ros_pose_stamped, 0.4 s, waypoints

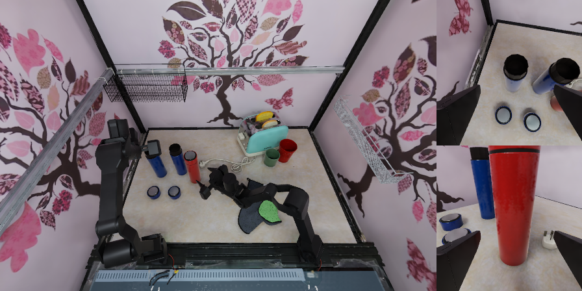R 330 131 105, 60 78 -19, 79 -61 -1, 86. L 329 375 310, 62 13 -77, 21 -98 0, 85. Camera -113 51 881, 63 0 -77, -1 -100 -1
right_pose: {position: {x: 0.3302, y: 0.1309, z: 0.1046}, orientation: {x: -0.693, y: -0.338, z: -0.570, w: 0.284}}
right_gripper: {position: 0.0860}
left_pose: {position: {x: 0.3289, y: 0.3750, z: 0.3104}, orientation: {x: -0.936, y: -0.097, z: -0.336, w: 0.036}}
left_gripper: {position: 0.0850}

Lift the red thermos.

right_pose: {position: {x: 0.3358, y: 0.1334, z: 0.0970}, orientation: {x: -0.692, y: -0.338, z: -0.570, w: 0.285}}
left_pose: {position: {x: 0.3022, y: 0.3176, z: 0.3075}, orientation: {x: -0.936, y: 0.100, z: -0.333, w: 0.053}}
left_gripper: {position: 0.0860}
